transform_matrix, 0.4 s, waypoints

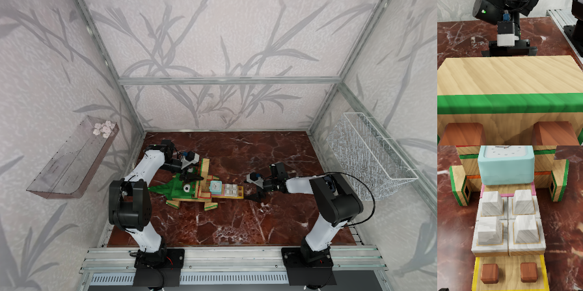R 287 -81 56, 7 88 -47, 99 -10 -4, 87. L 298 131 213, -5 -94 -34, -100 6 -2, 64. Camera -116 56 886, 64 0 -77, -1 -100 -1
right matrix: 0.080 0.995 0.066 0.287 0.461 -0.095 0.882 -0.081 0.884 -0.040 -0.466 0.056; gripper: 0.087
left matrix: -0.039 -0.998 -0.054 0.298 -0.335 0.064 -0.940 0.131 0.942 -0.019 -0.336 0.213; gripper: 0.064

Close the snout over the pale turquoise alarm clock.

right matrix: 0.026 0.998 0.057 0.285 0.414 -0.062 0.908 -0.078 0.910 0.000 -0.415 0.064
left matrix: -0.005 -1.000 -0.031 0.305 -0.421 0.030 -0.907 0.126 0.907 0.008 -0.421 0.203; gripper: 0.060
